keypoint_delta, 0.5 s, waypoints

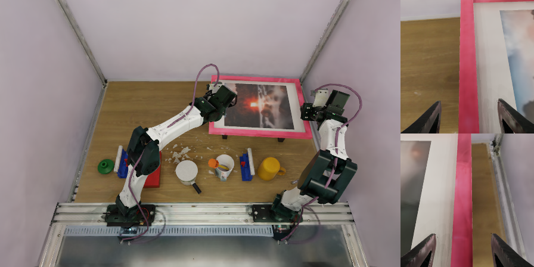R 469 754 574, 5 65 76, 100 0 -6, 41. L 57 747 600, 4 64 77, 100 1 -5, 42. Camera 950, 0 86 51, 100 0 0

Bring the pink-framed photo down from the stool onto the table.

R501529533497498501506498500 L501533539510498500501501502
